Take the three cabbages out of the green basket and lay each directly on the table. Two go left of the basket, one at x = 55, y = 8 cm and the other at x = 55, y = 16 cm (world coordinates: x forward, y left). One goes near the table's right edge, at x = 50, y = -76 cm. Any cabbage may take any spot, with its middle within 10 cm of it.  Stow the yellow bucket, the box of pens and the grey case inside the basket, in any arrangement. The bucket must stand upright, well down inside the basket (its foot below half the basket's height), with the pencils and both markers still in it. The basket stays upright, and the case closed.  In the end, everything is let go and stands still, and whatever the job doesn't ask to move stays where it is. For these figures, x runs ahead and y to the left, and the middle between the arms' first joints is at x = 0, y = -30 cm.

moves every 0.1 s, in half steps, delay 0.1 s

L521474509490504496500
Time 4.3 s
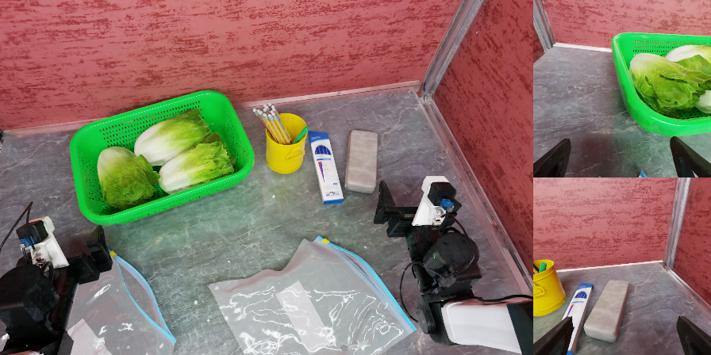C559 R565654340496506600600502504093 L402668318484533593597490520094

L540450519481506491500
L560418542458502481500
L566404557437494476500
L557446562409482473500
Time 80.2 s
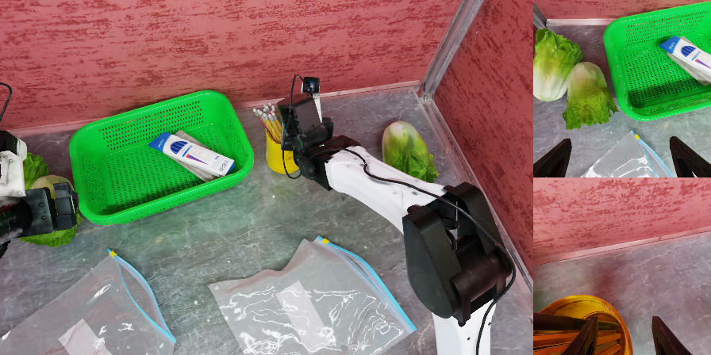C559 R519663384506557582600499494049 L404636320491577563599499515093

R498504498
hold
hold
hold
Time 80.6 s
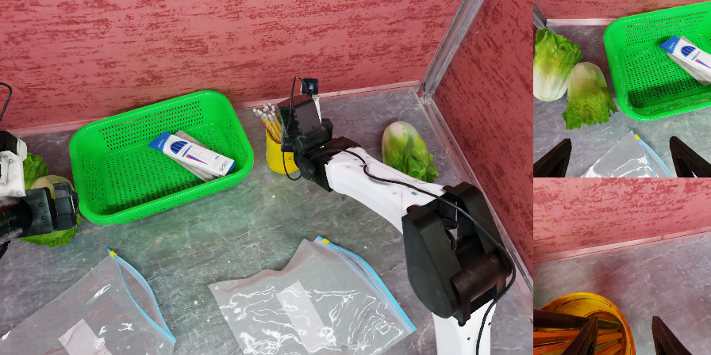C559 R519663384505558582600499495049 L404636320491577563599499515093

hold
R502498500500500500460
R500498500500500500460
R502500498498500498471
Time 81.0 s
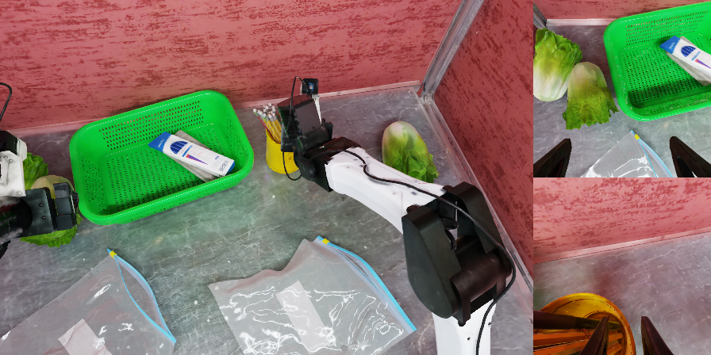C559 R518663384504557582600500496014 L404636320491577563599499515093

R503502496496502497487
R505504497496502497487
R505502497496502497487
R505482495
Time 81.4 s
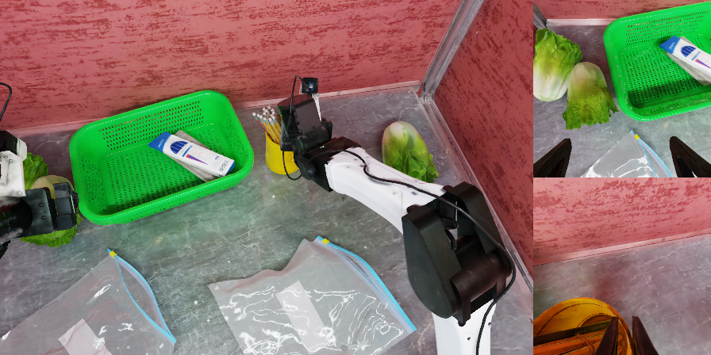C559 R518663384504557582600500496013 L404636320491577563599499515093

R505462493
R508436489
R511410484
R519380473506498501490
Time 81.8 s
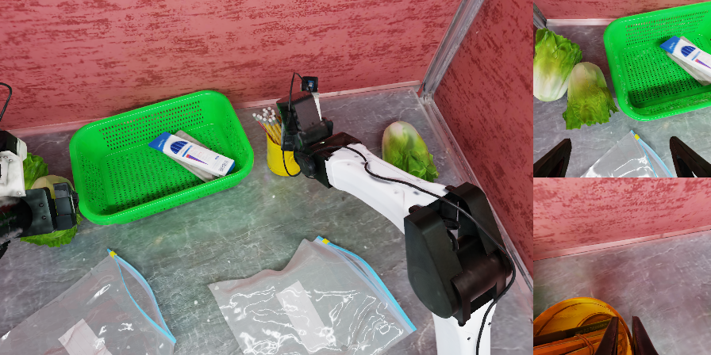C559 R519662382506561579600496495013 L404636320491577563599499515093

R524348463510498504490
R526318454517494509490
R523300447520492513490
R502304436522480514490
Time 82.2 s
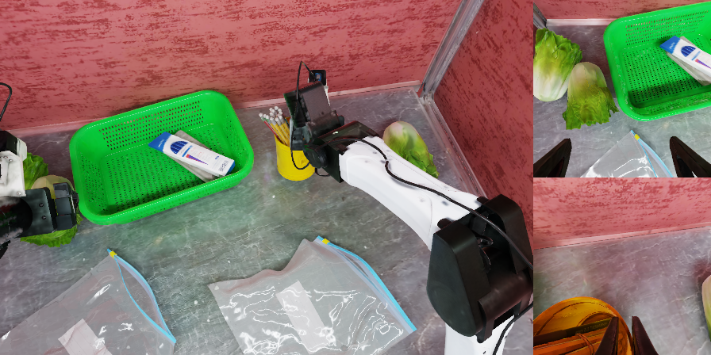C559 R524652376507565576600492497013 L404636320491577563599499515093

R484324426518472513490
R448360423514458512490
R419390422511448510490
R380422428511440510490
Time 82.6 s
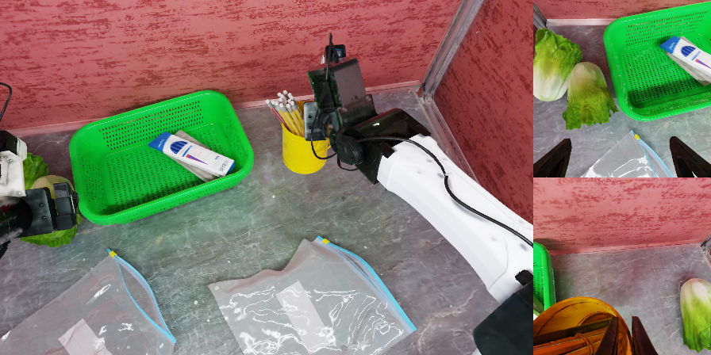C559 R523630364495562578599495511013 L404636320491577563599499515093

R359440435510438512490
R350450451512444514490
R352452464514452514490
R369450481516464517490
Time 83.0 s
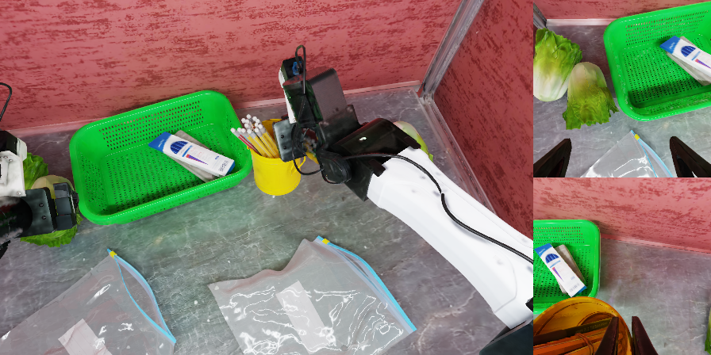C559 R503630355474565571592496538013 L404636320491577563599499515093

R386452494516472517490
R423448502516482517490
R450440508518490517490
R468434509519494519490
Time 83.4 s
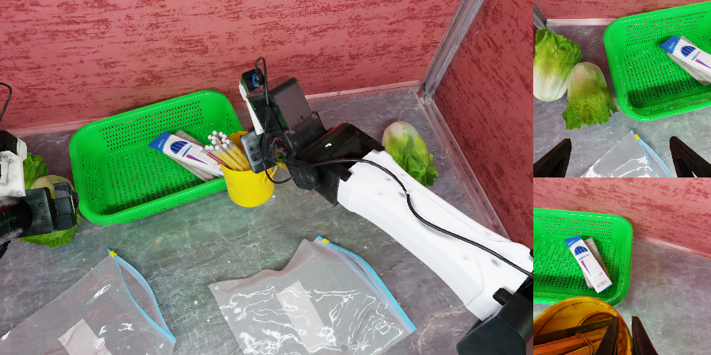C559 R492633353467567567588496547013 L404636320491577563599499515093

R470432509519496519490
R470432509519496519490
R470432509519496519490
R472434508517496519490
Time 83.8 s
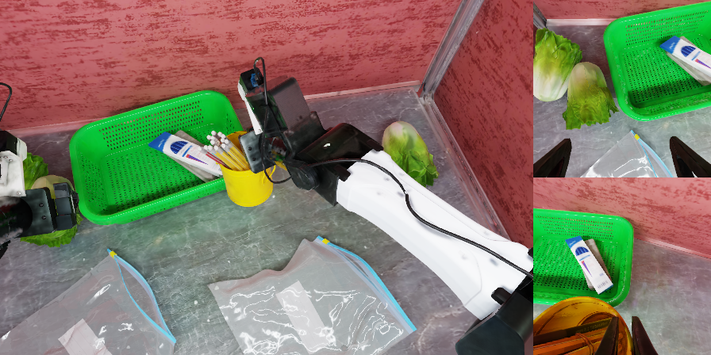C559 R492632353466565568588496547013 L404636320491577563599499515093

R477442506516496517490
R485458504510498512490
R496472501507500507490
R500480498
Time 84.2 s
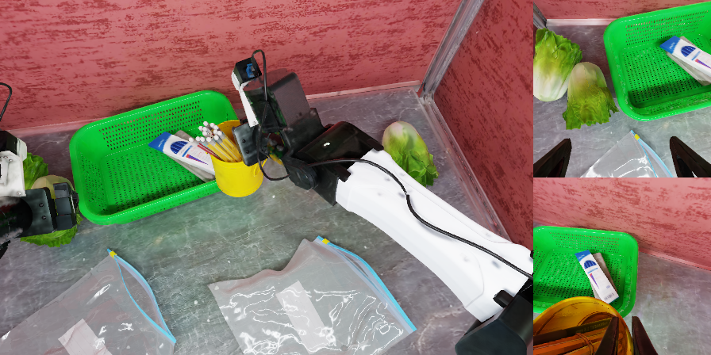C559 R488627355462559571587498549013 L404636320491577563599499515093

R502486498
R505488497
R505490497
R503492496
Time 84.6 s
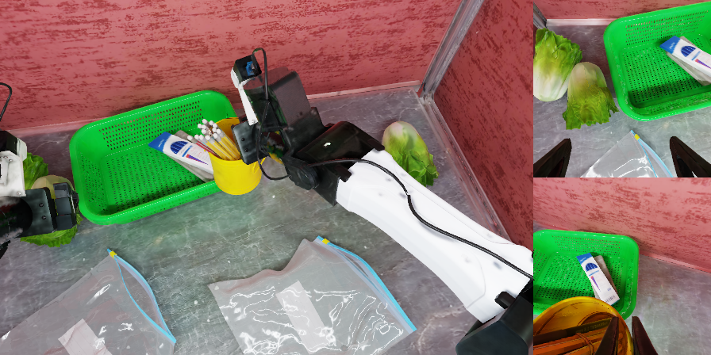C559 R488626355461558571587499549013 L404636320491577563599499515093

hold
hold
R502506500
R502506500
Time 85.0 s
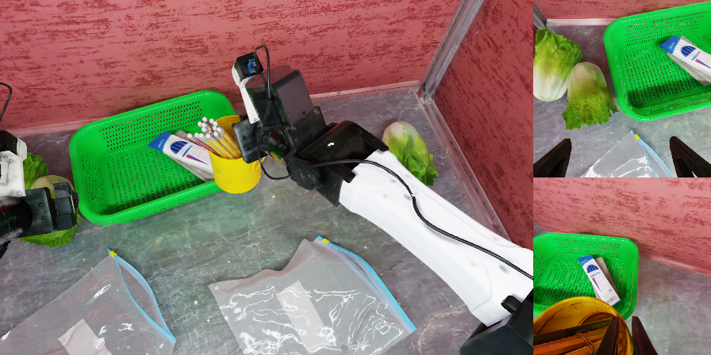C559 R488624354461557572587499549013 L404636320491577563599499515093

R502506500
R502506500
R502506500
R502506500
R502506500
R502506500
R473500516498498498490
R446492532498496498490
R407488548498492500490
R386510554495490495490
R377538547498490498490
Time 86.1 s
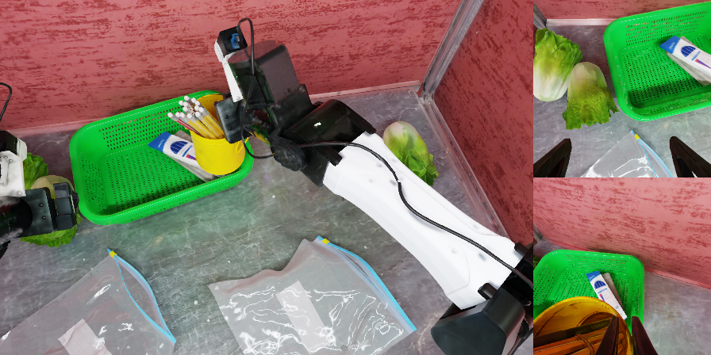C559 R479615360456552574586501551013 L404636320491577563599499515093

R376554539506490503490
R377572523509490508490
R369566519516488515490
R372570516517490519490
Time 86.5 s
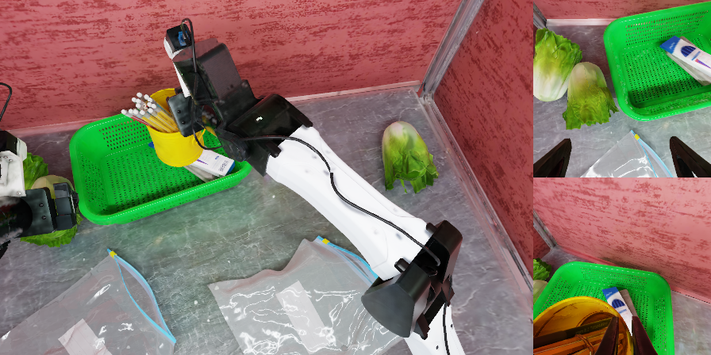C559 R459619364450548572583501556013 L404636320491577563599499515093

R377576510517490519490
R414596517509496509490
R448620524498500498490
R489634533488506488490
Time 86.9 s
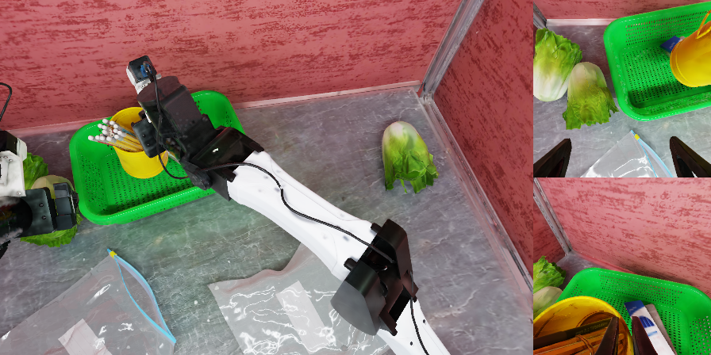C559 R442630363443540571579503562013 L404636320491577563599499515093

R512642536483508481490
R521632532481508479490
R527624531481508479490
R528614527483508481490
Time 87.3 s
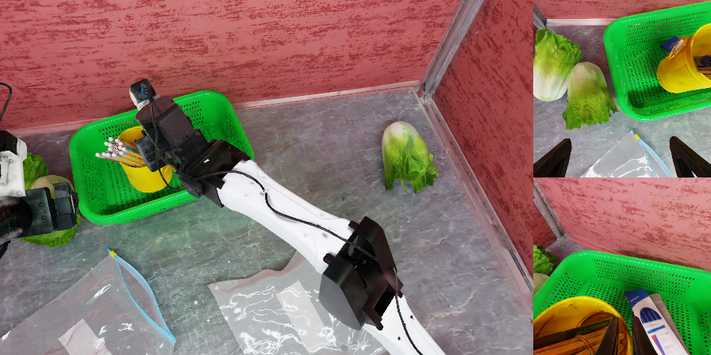C559 R441645365446548569579501561013 L404636320491577563599499515093

R525608522484506483490
R518598517488504486490
R514596514490504488490
R512590512491504491490
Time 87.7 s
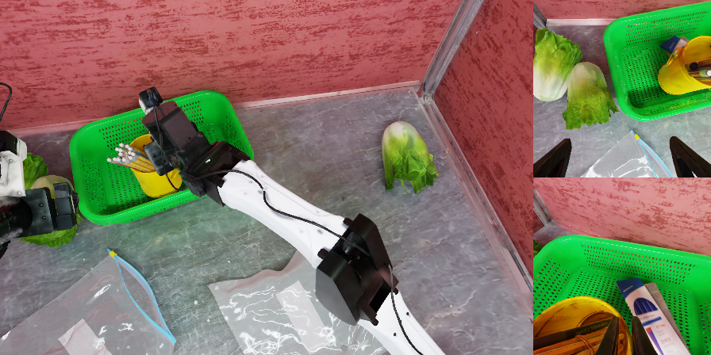C559 R443652366450553568580500559013 L404636320491577563599499515093

R512584512491504491490
R512572514493504493490
R510558516495504493490
R510556516495504493490
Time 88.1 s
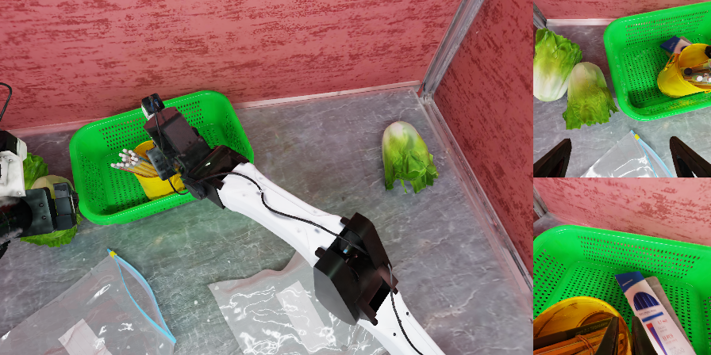C559 R443656366451556567580500559013 L404636320491577563599499515093

R510556514495504493490
R510550514495502495490
R509532509
R505514505
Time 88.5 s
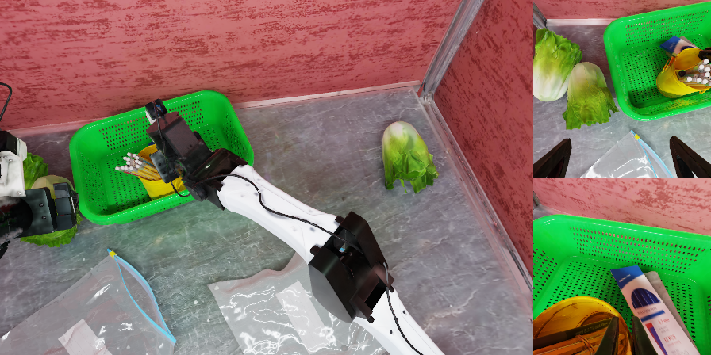C559 R444661368453557567581499558013 L404636320491577563599499515093

R500514498
R499514496
R499514494
R499514494
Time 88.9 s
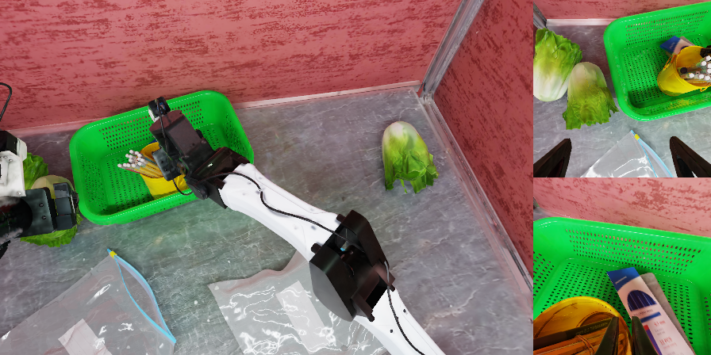C559 R445661369453557567582500558013 L404636320491577563599499515093

R499514494
R501514494
R501514494
R501512494
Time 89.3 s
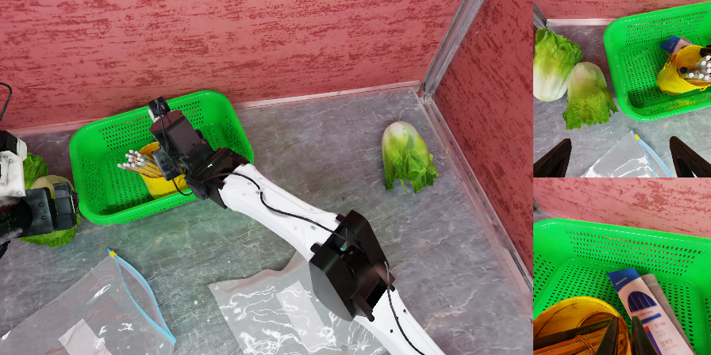C559 R445661369452556568582500558013 L404636320491577563599499515093

R501512494
R503512496497500495529
R505512497497500495529
R505512497497500495523
R502506498
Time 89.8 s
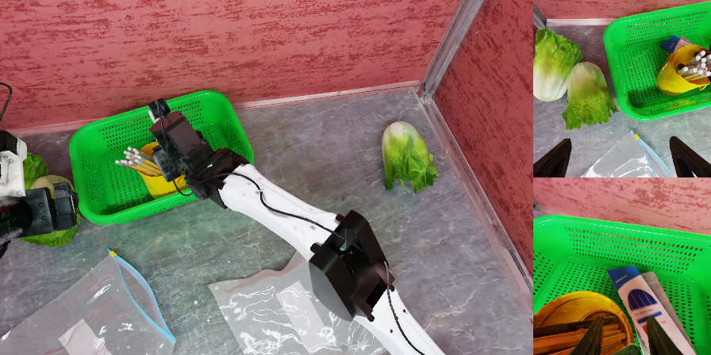C559 R445662369453557567582500558040 L404636320491577563599499515093

R502504498
R502504498
R505484495
R508464489
R517438484
R521414481
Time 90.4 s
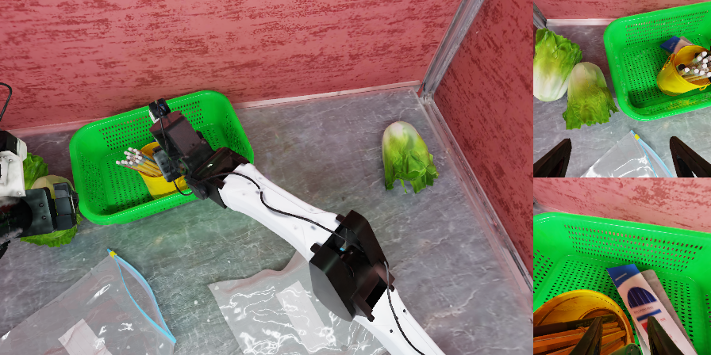C559 R445662368453559566582499558040 L404636320491577563599499515093

R537384470500498500500
R549354461502498500500
R580344446500496500507
R602346433500494500507
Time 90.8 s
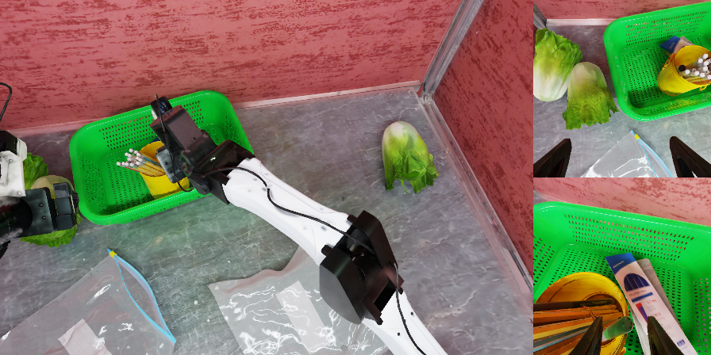C559 R452655362457565562581498559043 L404636320491577563599499515093

R632372426496494497528
R645390428494494497524
R652416427489492494535
R650434425485490493523
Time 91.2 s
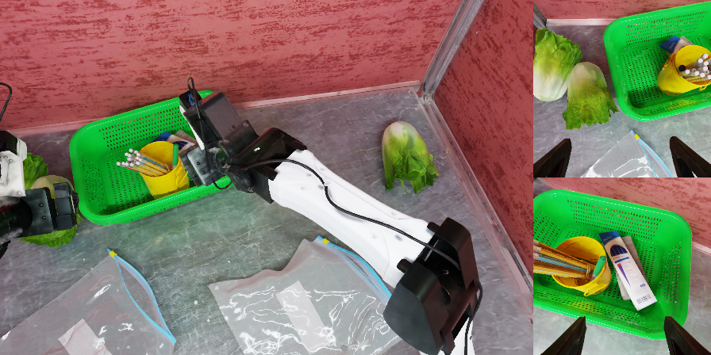C559 R471644352460572557580497560075 L404636320491577563599499515093

R649448421485494493513
R650456415486496496500
R641460416494502499500
R634460420499506504500
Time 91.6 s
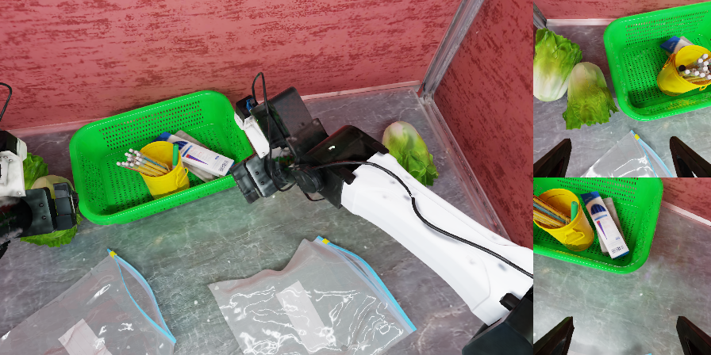C559 R496641340465580548580498561092 L404636320491577563599499515093

R603460438505506507500
R576462456507506507500
R538466476509502508500
R516474488507500505500
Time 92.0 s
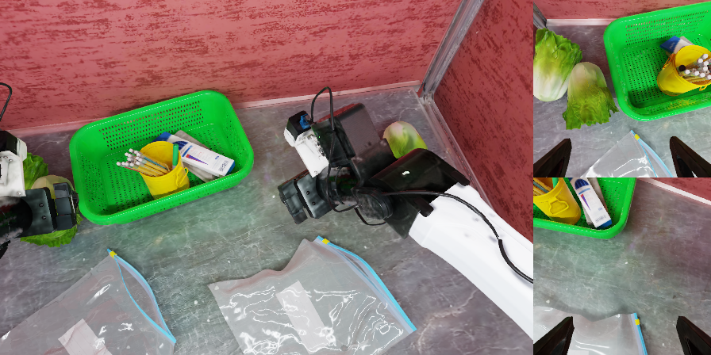C559 R514639330468582548582500557092 L404636320491577563599499515093

R505474495507498505500
R503472496509500506500
R502470498509500506500
R504470499509500506500
R502472498509500506500
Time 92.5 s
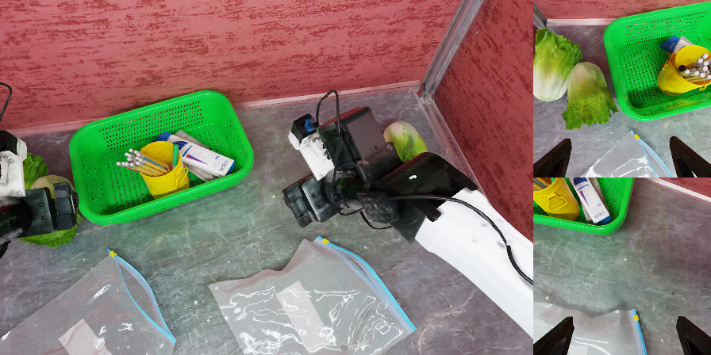C559 R515639329467582548582499557092 L404636320491577563599499515093

R502476500507500505500
R500486502506500503500
R499496506
R499500504
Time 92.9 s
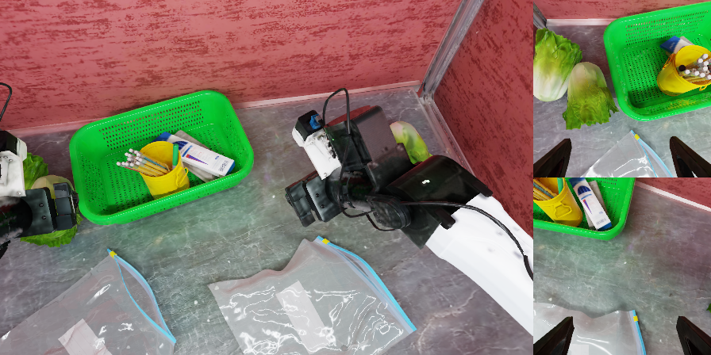C559 R515636329466579550582499557092 L404636320491577563599499515093

hold
hold
hold
hold
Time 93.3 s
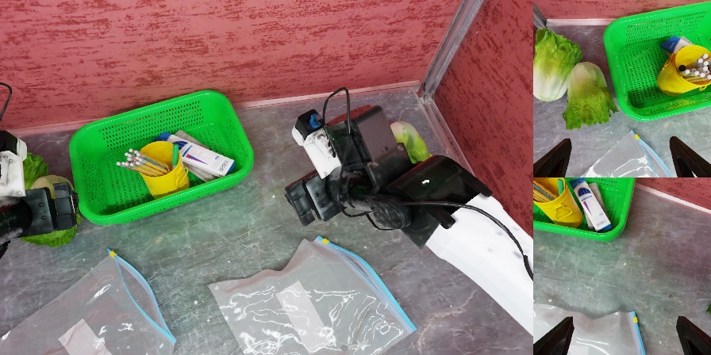C559 R515635329465579551582499557092 L404636320491577563599499515093

hold
hold
hold
hold
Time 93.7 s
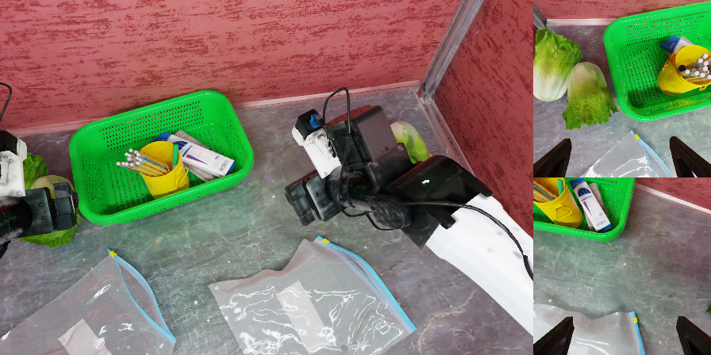C559 R515635329465579551582499557092 L404636320491577563599499515093

hold
hold
hold
hold
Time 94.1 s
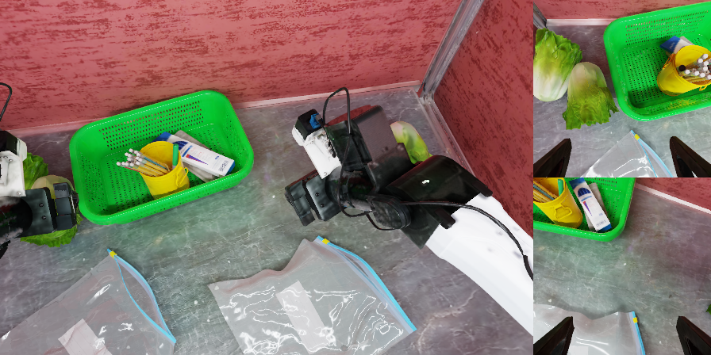C559 R515635329465579551582499557092 L404636320491577563599499515093

hold
hold
hold
hold
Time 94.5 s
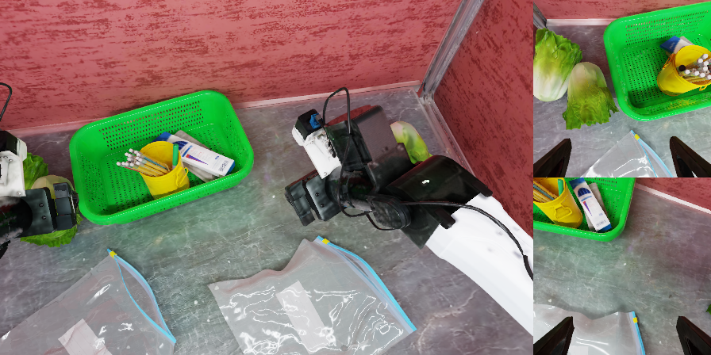C559 R515635329465579551582499557092 L404636320491577563599499515093

done
